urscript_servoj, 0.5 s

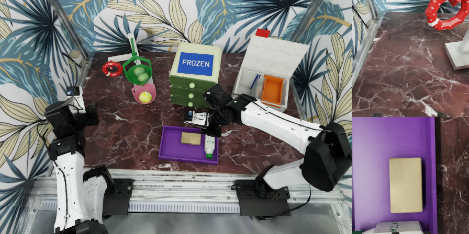R joints 40 81 57 -45 -14 -41, 213 -75 117, 8 40 -91, 99 -12 4, 19. L joints 22 37 32 -24 14 8, 266 363 210, 87 8 -48, 8 -100 -2, 44. Camera -127 11 844, 48 3 -88, 1 -100 -2
servoj([0.7008, 1.4197, 0.9883, -0.7898, -0.2447, -0.7218]) # right
rq_move(201) # right
servoj([0.3813, 0.6450, 0.5629, -0.4102, 0.2413, 0.1421]) # left
rq_move(128) # left

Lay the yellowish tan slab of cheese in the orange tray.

servoj([0.7034, 1.4250, 0.9715, -0.7875, -0.2631, -0.7217]) # right
rq_move(197) # right
rq_move(125) # left
